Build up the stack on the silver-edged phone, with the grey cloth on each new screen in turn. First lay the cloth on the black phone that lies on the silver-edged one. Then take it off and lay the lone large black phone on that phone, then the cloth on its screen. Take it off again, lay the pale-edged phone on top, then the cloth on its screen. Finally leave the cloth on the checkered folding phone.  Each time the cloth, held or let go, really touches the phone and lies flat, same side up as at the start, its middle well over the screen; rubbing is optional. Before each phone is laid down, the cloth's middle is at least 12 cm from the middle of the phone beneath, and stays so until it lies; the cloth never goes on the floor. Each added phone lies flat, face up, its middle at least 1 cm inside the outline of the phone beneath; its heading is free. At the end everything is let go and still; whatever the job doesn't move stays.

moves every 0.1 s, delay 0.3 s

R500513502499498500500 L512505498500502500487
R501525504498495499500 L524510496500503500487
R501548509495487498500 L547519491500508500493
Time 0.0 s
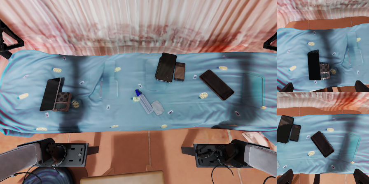C568 R594564309499589547600501500094 L415561313506587550600494498095

R502560514494481497500 L561521487502510500500
R502567518494474497500 L568522486503511500500
R502570522493469497500 L568523489504511500500
R502573523493466497500 L566524493504511500500
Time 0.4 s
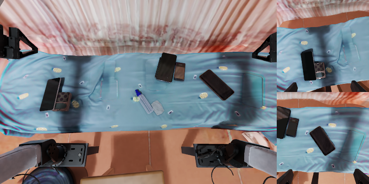C568 R594576308497592538600501505094 L427567311511588546599494488082

R501575522493465497500 L567525494504512499500
R500569518495468497500 L568524495505513499500
R500563516497472498500 L570524496504515498500
R499546513500480499500 L572526497504516498500
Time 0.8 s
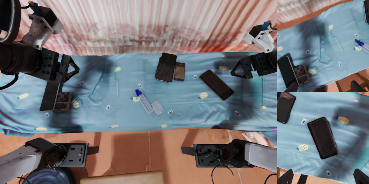C568 R596602311490597522595502531094 L452577304521589541594494465082

R499533510501485499500 L574527497503517498500
R498516508502491500500 L576526496504519498500
R498507505502494500500 L577526496504519497500
R498503502501496501500 L577527495503519497500
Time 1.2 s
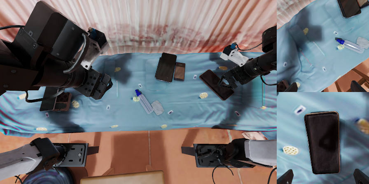C568 R597622313488599511585504553094 L476587299529589535583495445082

R498503499 L578527494503520497500
R497503497 L579530493503520496500
R496503497 L580530493503520494500
R496503497 L567534495503517493500
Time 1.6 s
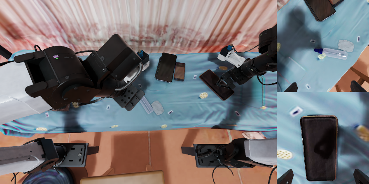C568 R598624316489598514582502557094 L500599295535590528569495428082

R497502497 L555539497503515494500
R498502497 L537532500503511494500
R498501498 L524526501502509495500
R499500498 L513515500502506496500
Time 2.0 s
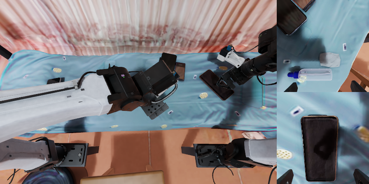C568 R597624315488598513581502558094 L521614291539590520554495416082

R499500499 L509506500501504497500
L506502500501502498500
L504502500
L503503499
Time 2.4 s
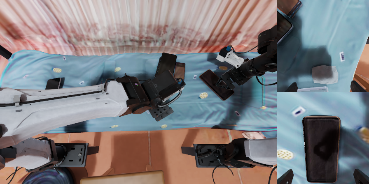C568 R597625315487598513581503558094 L527621291543588519548495412082

L502504499
L501504498
L501503498
L500502498
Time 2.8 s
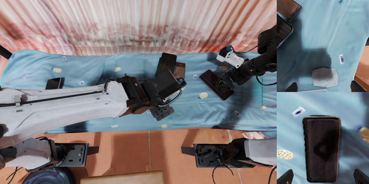C568 R597625315487598513581503559094 L528621291545587520548495412082

L500501499
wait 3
R498509502 L498511499500501500500
R495519504 L496522497
R495526504 L496530497500502500500
R496527507 L499530499
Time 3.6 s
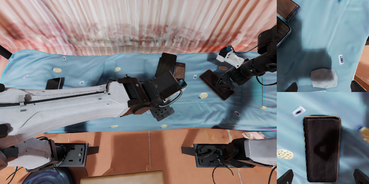C568 R597625315487598513581503558094 L528622291545587519547495412082

R498521510503501499500 L504520502
R500516511504501499500 L507512503501501496500
R500511510504501499500 L507506504501500496500
R500508509504501499500 L505505504501500497500
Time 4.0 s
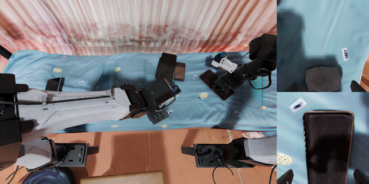C568 R595633313486599509581506558094 L525633289543589517545495411082

R500505508503501499500 L503503503
R499502507503501499500 L502501502
R499501506 L501499502
R499501504 L501499502
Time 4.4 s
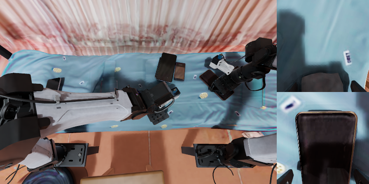C568 R596637314486598510581505558094 L527636289545588517544495411082

R499500504 L500499502
R499500504
R499500504
R499500503
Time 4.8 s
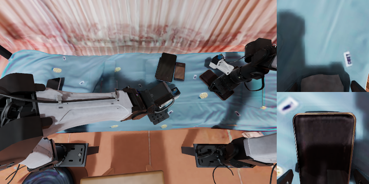C568 R596637315486598511582505558094 L527636290545587517544495411082

hold
hold
hold
hold
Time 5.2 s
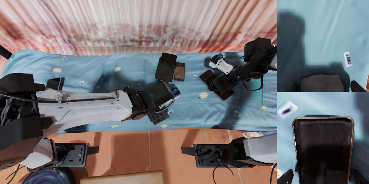C568 R595637316487598513582504558094 L527636290545587517544495411082

R501500499499500499468 L500500500500500500473
R501500499499500499468 L500500500500500500473
R501500499499500500483 L500500500500500500486
R501500499500500500488 L500500500500500500495
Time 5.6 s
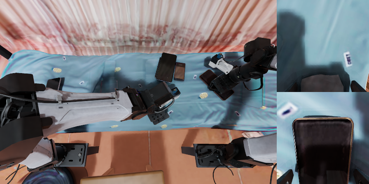C568 R595637316487598513582503557087 L527636290545587517544495411076

R501500499500500500488
R501500499500500500488
L500500500500500500506
hold
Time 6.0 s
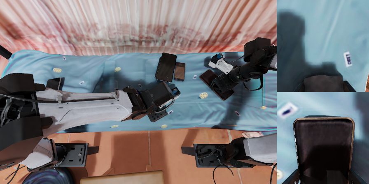C568 R595637316487598513582503557075 L527636290545587517544495411059

R501496499 L500496500
R501491499 L500492500
R501482500 L500484500
R501473501500502499490 L500476500
R496462504501516499490 L503463508
R492453509503529499490 L506450516
R484454514505540499490 L513447539502500497500
R480460516504547500490 L514452559
R477470516503552500490 L514469572500499500500
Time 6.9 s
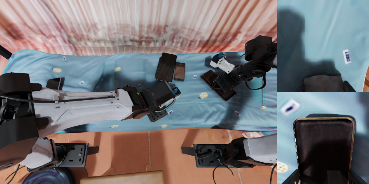C568 R595633314488599510585505552075 L527634290543589516544495410059

R476474517503555500490 L513491573498500503500
R477478518505549499490 L510510567496502506500
R480481518505543499490 L510513562496503506500
R490487514504530499490 L510511554497503504500
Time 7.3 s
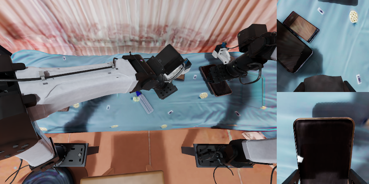C568 R586625317495599512599503515075 L535617311549584522547495412059

R498490511503520500490 L509510547497502503500
R503491509504512499490 L504515531497502503500
R503490509504507499490 L502521521497502503500
R503489511505504499490 L497525507496502503500
